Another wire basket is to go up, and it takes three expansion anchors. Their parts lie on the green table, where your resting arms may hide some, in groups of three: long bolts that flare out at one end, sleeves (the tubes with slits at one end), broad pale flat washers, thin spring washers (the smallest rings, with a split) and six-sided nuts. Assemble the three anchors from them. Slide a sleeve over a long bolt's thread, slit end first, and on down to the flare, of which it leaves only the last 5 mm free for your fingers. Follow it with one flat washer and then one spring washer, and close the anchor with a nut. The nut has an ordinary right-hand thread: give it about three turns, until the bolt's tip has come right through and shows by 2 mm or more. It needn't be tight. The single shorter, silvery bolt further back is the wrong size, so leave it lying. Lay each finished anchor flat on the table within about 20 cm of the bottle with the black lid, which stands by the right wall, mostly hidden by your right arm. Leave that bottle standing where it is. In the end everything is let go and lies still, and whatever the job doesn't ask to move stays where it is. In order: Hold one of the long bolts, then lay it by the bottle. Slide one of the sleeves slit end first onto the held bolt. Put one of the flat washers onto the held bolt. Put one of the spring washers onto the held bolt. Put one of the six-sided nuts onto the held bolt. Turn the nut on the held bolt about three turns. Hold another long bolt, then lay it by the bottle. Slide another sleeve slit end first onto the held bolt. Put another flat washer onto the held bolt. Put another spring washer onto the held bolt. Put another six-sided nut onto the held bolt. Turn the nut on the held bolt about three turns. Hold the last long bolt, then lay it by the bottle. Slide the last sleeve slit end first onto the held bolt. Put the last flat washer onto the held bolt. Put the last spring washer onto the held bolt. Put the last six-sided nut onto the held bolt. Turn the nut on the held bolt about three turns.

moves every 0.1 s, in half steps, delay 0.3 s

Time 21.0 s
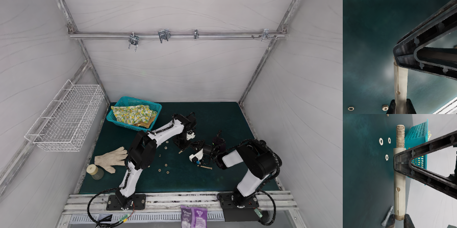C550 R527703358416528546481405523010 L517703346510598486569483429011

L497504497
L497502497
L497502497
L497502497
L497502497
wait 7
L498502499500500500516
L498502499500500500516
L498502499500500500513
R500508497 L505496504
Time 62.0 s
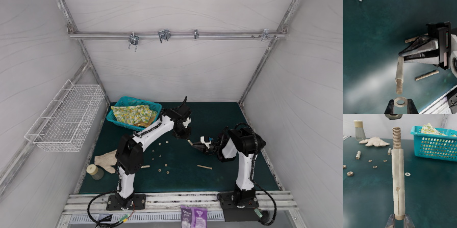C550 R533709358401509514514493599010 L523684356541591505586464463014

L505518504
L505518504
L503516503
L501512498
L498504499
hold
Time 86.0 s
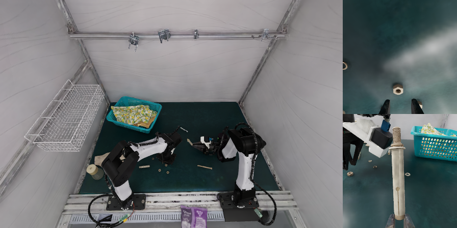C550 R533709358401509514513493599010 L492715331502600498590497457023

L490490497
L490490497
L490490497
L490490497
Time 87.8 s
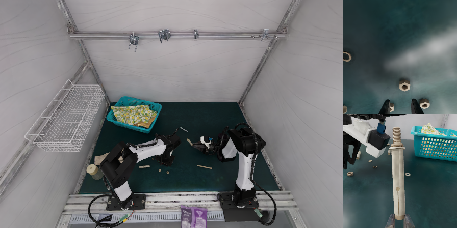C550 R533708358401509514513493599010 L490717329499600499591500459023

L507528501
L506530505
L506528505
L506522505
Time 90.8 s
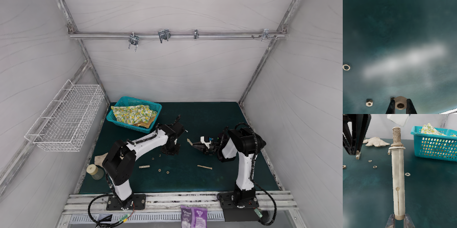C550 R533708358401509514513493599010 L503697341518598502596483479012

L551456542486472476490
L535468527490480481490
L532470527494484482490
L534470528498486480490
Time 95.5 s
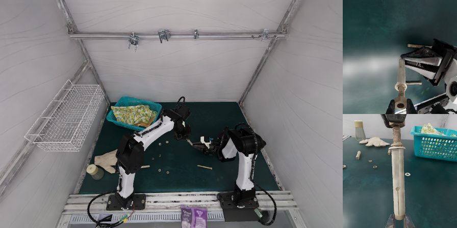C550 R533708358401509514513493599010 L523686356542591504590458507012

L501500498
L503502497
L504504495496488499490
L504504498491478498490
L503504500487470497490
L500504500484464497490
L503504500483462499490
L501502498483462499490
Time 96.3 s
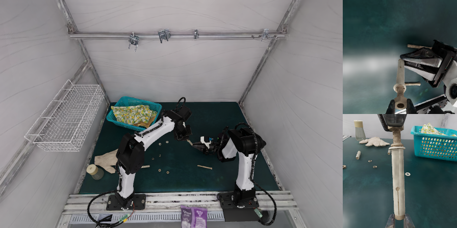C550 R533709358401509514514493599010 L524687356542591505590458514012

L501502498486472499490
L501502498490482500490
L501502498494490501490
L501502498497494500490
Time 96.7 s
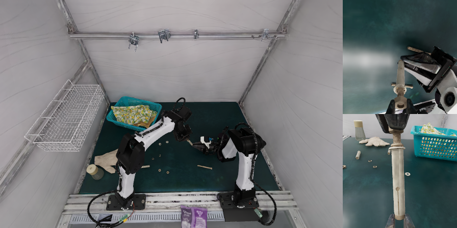C550 R533709358401509514514493599010 L524687356542591505586459531012

hold
hold
L500502497517540501490
L500502497537582505490
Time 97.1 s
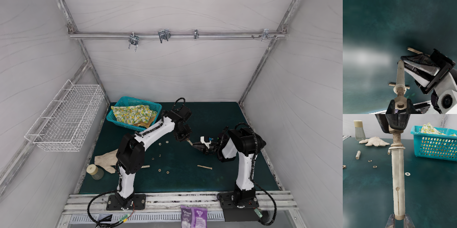C550 R533709358401509514514493599010 L524687356542591506584459535012

L500502497553618508490
L498504499563638508490
L500504497568648509490
L500502497570654509490
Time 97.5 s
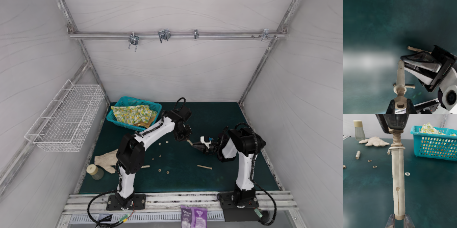C550 R533709358401509514514493599010 L524688356542591506590458508012

L500502497570656509490
L500504497570656509490
L500502497572658507490
L500502497572658507490
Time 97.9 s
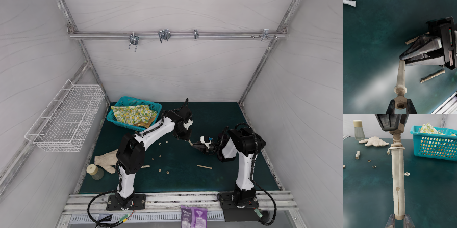C550 R533709358402509515514493599010 L524688356541591505572472437012

L501502498572658507490
L500502500570658509490
L500502500570658509490
L500502500570658509490
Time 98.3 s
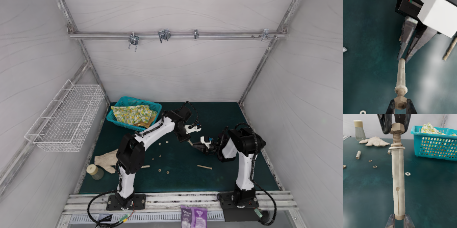C550 R533709358401509514513493599010 L523688356540591505500506400012

L503502500570658509490
L501502498570658509490
L501502498549616507490
L500502497530574504490
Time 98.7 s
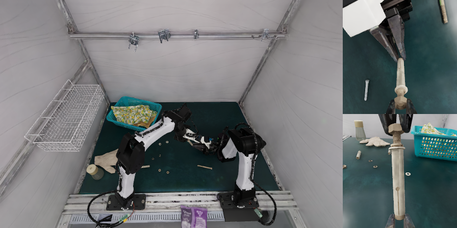C550 R533709358401509514513493599010 L523688357540592506440531426012

L500502497514540501490
L500502497506522499490
L500502497500512500514
L500502497498508499512
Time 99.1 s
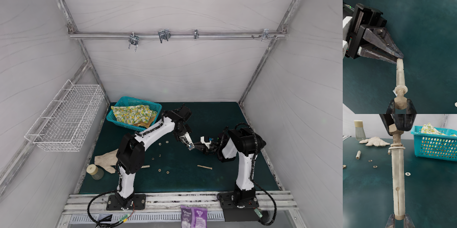C550 R533709358401509514514493599010 L523688357540591506415540467012

L500502497497504500510
L500494497
R501506498 L498488499
R501506498 L500488500
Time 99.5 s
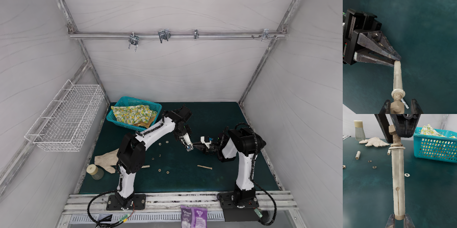C550 R533708358401508514514491599010 L523690357539592505412539472023

R501506498 L500488500
R500506500 L502488501
R500506500 L502488501
R502506501 L502490501
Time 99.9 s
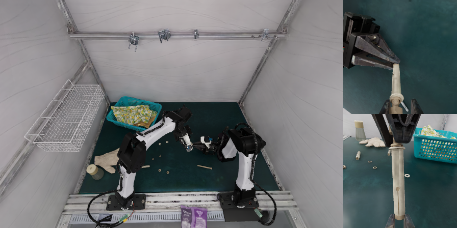C550 R533708358401508514513491599010 L524690357539592504412539472023

R502504501 L502492501
L500492503
L500494503
L502494501
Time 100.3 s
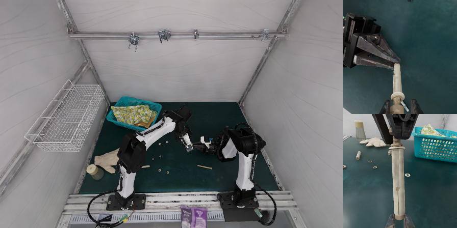C550 R533708358401509514513493599010 L524690356539592503412539472023

L502494501
L502494501
L500494503
L500494503
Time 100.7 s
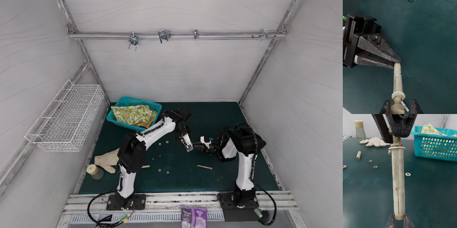C550 R533708358401509514513493599010 L524689357539592504412539472023

L500494503
L502494501
L500494500
hold
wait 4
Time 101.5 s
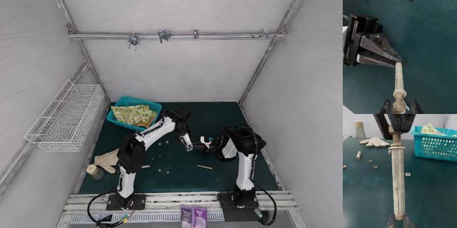C550 R533708358401509514513493599010 L524688357540592504413539472023

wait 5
L500504500480458496500
L500504500460416495500
L498504499444380493500
L497504497434362492500
L497504497430352491500
L498504496427348491500
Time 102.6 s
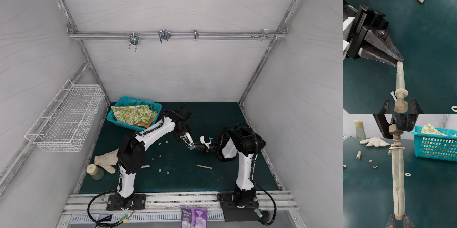C550 R533708358401509514513493599010 L524688357541591505426536444023

L498504496427346491500
L498504496425346490500
L498504496425346490500
L498504496425344490500
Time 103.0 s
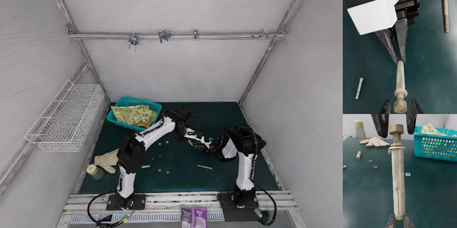C550 R533708358401509514513493599010 L524688357541591504486511402023

L498504496427344491500
L498504496427344491500
L498504496427346491500
L498504499427346491500
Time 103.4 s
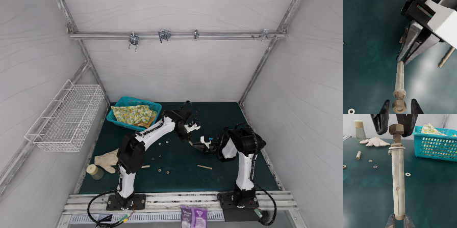C550 R533708358401509514513493599010 L524688356542591504557478421023

L498504499427344491500
L497504500427344491500
L497504500427344491500
L499504502427346491500
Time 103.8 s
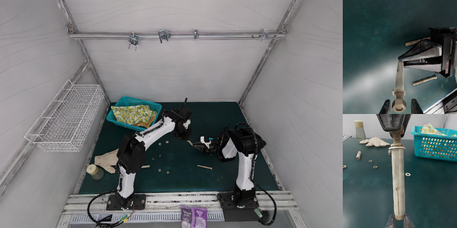C550 R533708358401509514513493599010 L525688356542591505591459491023

L499504502427346491500
L499504502425346493500
L499504502447388495477
L499504502467430499477
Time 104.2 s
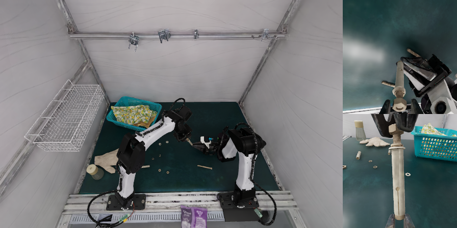C550 R533708358401509514513493599010 L525688357542591505566466567023

L499504502483464502488
L496504502490482502488
L496504502496490502488
L497506500519538505490
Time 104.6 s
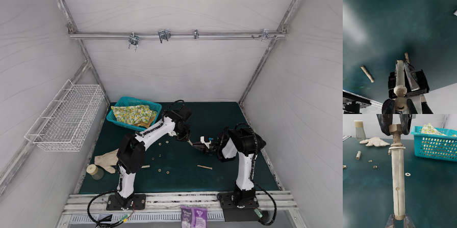C550 R533708358401509514513493599010 L525688357542591505527482595013

L497506500540584508490
L497506500559622510490
L497506500568642512490
L497506500574652512490
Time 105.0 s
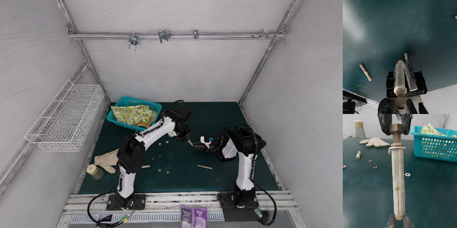C550 R533708358401509514513493599010 L525688357542591505536478591013

L496506502576656511490
L496506502576660511490
L497506503578662510490
L497506503578662510490
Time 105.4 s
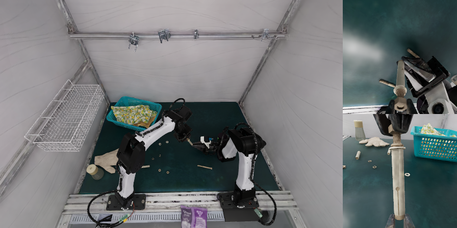C550 R533708358401509514514493599010 L525688356542591505582460540013

L499506502578664510490
L500506503578666510490
L500506503579666508490
L502506504579666508490
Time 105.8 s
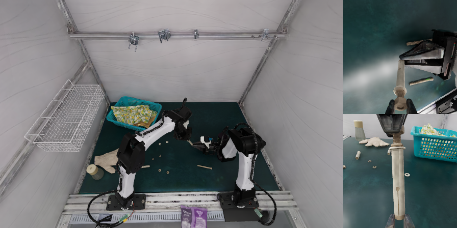C550 R533708358401509514513492599010 L524688356541591504585464461013

L502506504579668508490
L503506503579668508490
L503506503579670508490
L505506504579670508490
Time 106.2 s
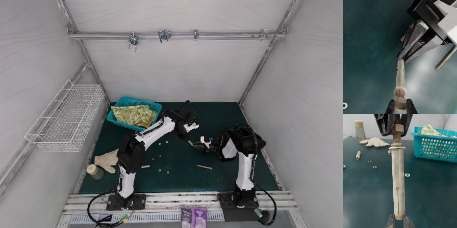C550 R533708358401509514513492599010 L523688356540591504534489406013

L506506502579670508490
L506506502579670508490
L506506502579670508490
L504506501559628507490
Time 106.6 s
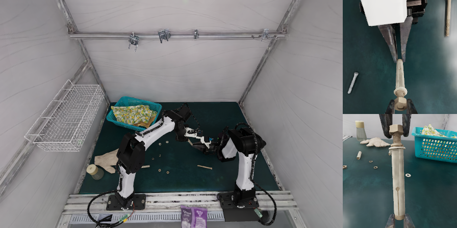C550 R533708358401509513512492599010 L523688356540592504460521411013

L504506501537584505490
L503506500522548502490
L502506501512528502490
L502506501507518501514
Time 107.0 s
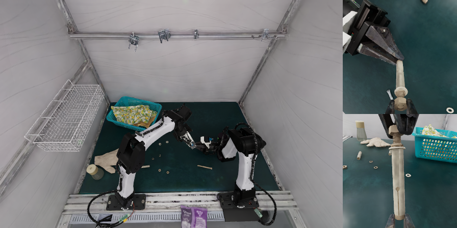C550 R533708358401509513512492599010 L524688357540591505416539462013

L502506501504512501511
L502506501503510500509
R500498497 L503506500500506500500
R498496496 L503506500
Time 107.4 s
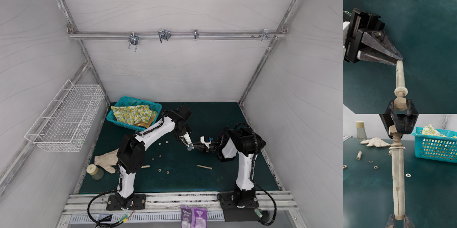C550 R533709358401509514514494599010 L524688357540591505414540469023

R498494496 L503506500
R500494497 L503506500
R500494497 L501508498
R500494497 L501508498
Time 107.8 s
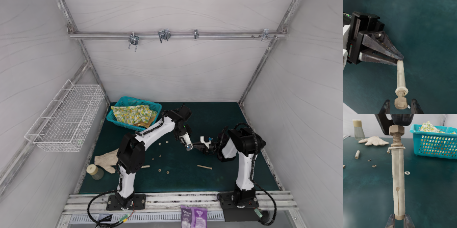C550 R533709358402510515514495599010 L524688357540591505413540472023

R498496496 L501508498
L501508498
L498504499
hold
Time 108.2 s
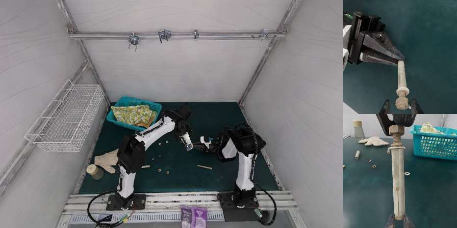C550 R533709358402509515514493599010 L524688357541591504413540472023

hold
hold
hold
hold
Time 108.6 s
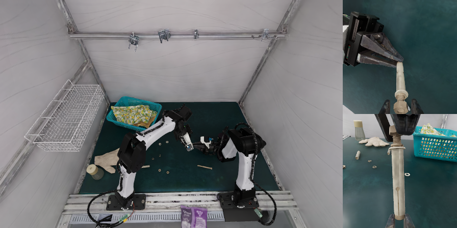C550 R533708358401509514514492599010 L524689357540591504413540472023

L498500499481456498500
L498500499460414495500
L497500497444378493500
L497500497434360492500
L497500497431352492500
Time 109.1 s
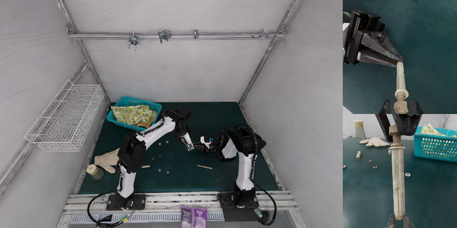C550 R533708358401509514513493599010 L524689357541591504421537451023

L497500497430346491500
L498500496427344491500
L495500496427342491500
L495500496427342491500
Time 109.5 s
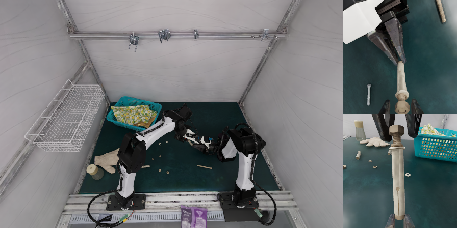C550 R533708358401509514513493599010 L524689357541591504466519408023

L495498496427342491500
L495498496427342491500
L495498496427342491500
L495498496428342493500
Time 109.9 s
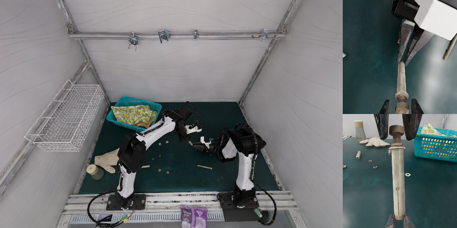C550 R533708358401509514513493599010 L525689357542591504540485409023

L496498499428342493500
L496498499428342493500
L496498499428342493500
L496496499428342493500
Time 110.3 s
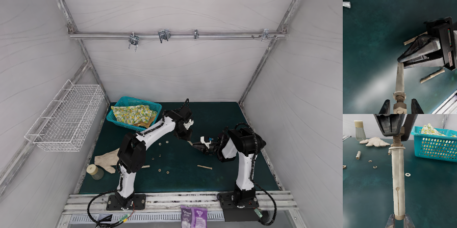C550 R533708358401509514513493599010 L525689357542591504587461470023

L496496499428342493500
L497496500428342493500
L496496502428344493500
L496496502449386496477
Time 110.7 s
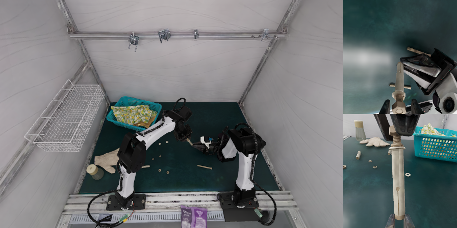C550 R533708358401509514513493599010 L525689357542591504578462550023

L496496502470428499477
L496496502486462501487
L496496502494480501487
L496496502499488502487
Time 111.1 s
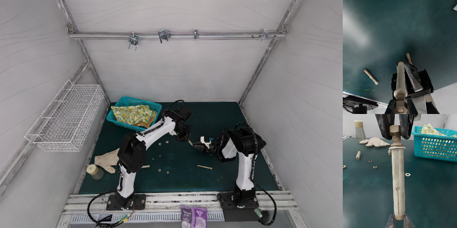C550 R533708358401509514513493599010 L525689357542591504533481593014

L496496502520536504490
L496496502542582506490
L497496500560620509490
L497496500570640509490
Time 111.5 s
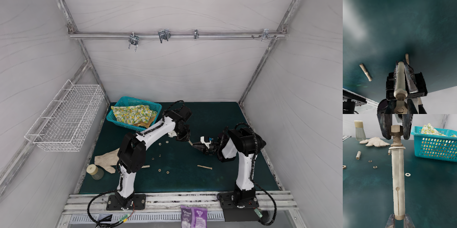C550 R533708358401509514513493599010 L525689357542591504532481593014

L494498501575650510490
L494498501578656510490
L496498502580660509490
L496498502580662509490
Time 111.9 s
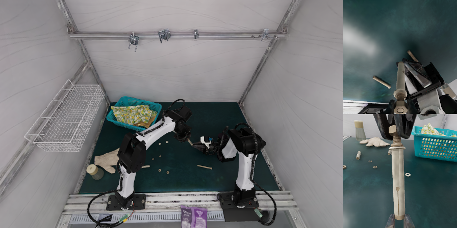C550 R533708358401509514513493599010 L525689356542591504578462549014

L496498502580662509490
L495498503580662509490
L495498503580662509490
L495498503580664509490
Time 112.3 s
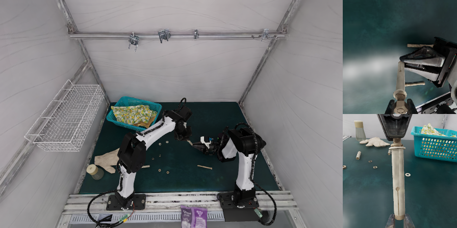C550 R533708358401509514513493599010 L525689356542591503587461470014

L495498503580664509490
L496498505582664508490
L496498505582664508490
L496498505582666508490
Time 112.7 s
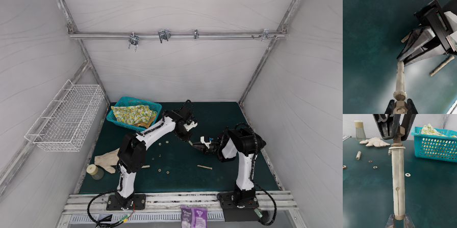C550 R533708358401509514513493599010 L524689356541591503549481415014

L497498503580666509490
L497498503580666509490
L499496504580666509490
L499496504579666508490
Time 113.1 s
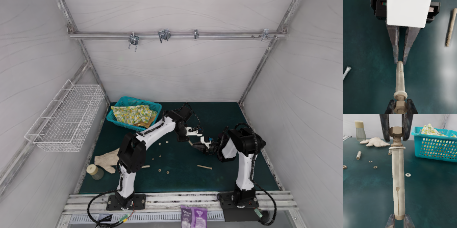C550 R533708358401509514513493599010 L524689356541591503476513404014

L499496504560622506490
L499496504539580503490
L499496504523544501490
L499496504514524501490
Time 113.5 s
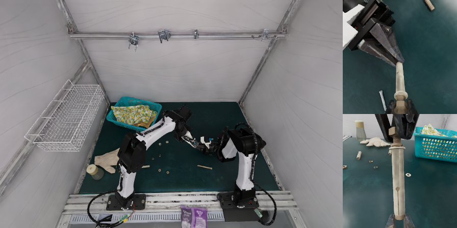C550 R533708358401509513513492599010 L524689357540592503420537452014

L499496504510514500514
L499496504507510501510
L497496503506506499508
L499496502
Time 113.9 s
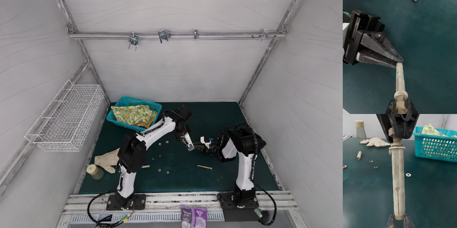C550 R533708358401509513513493599010 L524689357540592503413539469014

R500494500
R500494500
R500494500
R500494500
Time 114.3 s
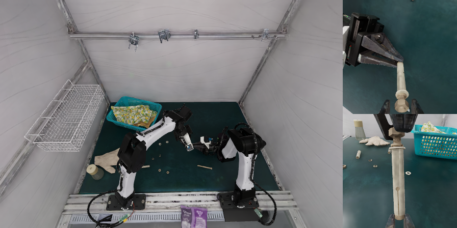C550 R533709358401510514514494599010 L524689357540591504413540472023

R500494500
R500494500
R500496500
hold
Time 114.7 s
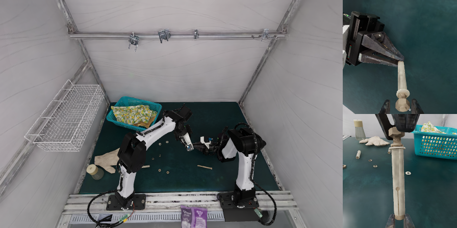C550 R533709358401510514514494599010 L524689357540591504413540473023

hold
hold
hold
hold
